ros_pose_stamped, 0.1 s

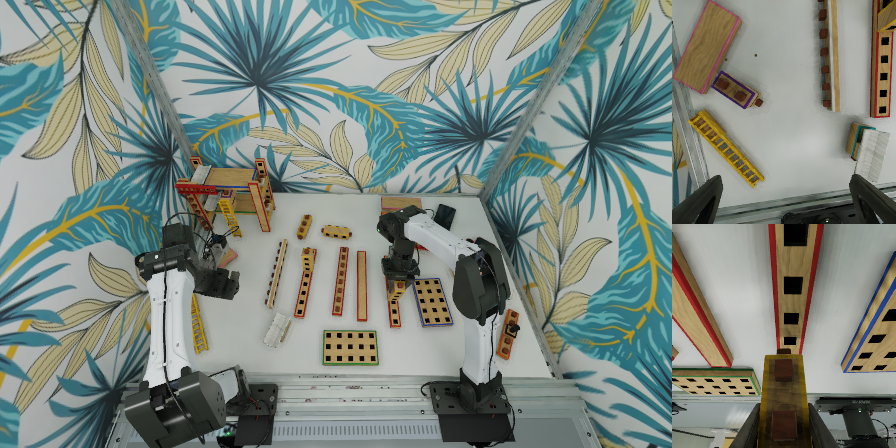R 275 -132 96, -38 3 -93, -2 -100 -3, 31. L 234 358 200, 31 -5 -95, -17 -98 0, 93. Camera -114 65 896, 62 -2 -78, -1 -100 2
right_pose: {position: {x: 0.2749, y: -0.1324, z: 0.0957}, orientation: {x: -0.981, y: 0.006, z: 0.193, w: 0.016}}
right_gripper: {position: 0.0310}
left_pose: {position: {x: 0.2342, y: 0.3582, z: 0.2003}, orientation: {x: 0.984, y: -0.086, z: 0.158, w: 0.013}}
left_gripper: {position: 0.0932}

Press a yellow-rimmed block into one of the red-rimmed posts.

right_pose: {position: {x: 0.2491, y: -0.1349, z: 0.0898}, orientation: {x: -0.969, y: 0.019, z: 0.248, w: 0.006}}
right_gripper: {position: 0.0000}
left_pose: {position: {x: 0.2340, y: 0.3582, z: 0.2004}, orientation: {x: 0.984, y: -0.086, z: 0.158, w: 0.013}}
